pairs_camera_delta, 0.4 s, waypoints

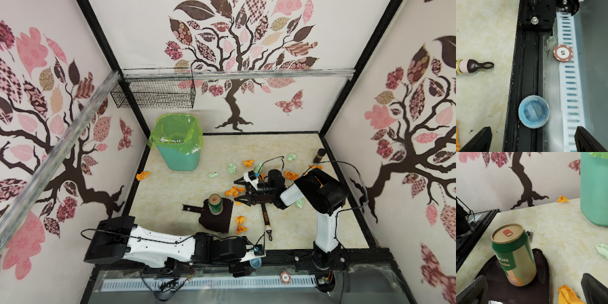R 40 178 848, -99 7 8, 1 -67 74, 90. L 85 400 695, 70 42 57, 4 78 -63, 77. Camera 888, -1 -63 -77

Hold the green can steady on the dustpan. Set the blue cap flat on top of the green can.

R: position x=-33 y=+26 z=-11 rotation rx=+10.1 ry=-10.1 rz=-4.2 grip=+1 | L: position x=-9 y=+8 z=+6 rotation rx=-0.5 ry=-1.4 rz=+2.3 grip=-1
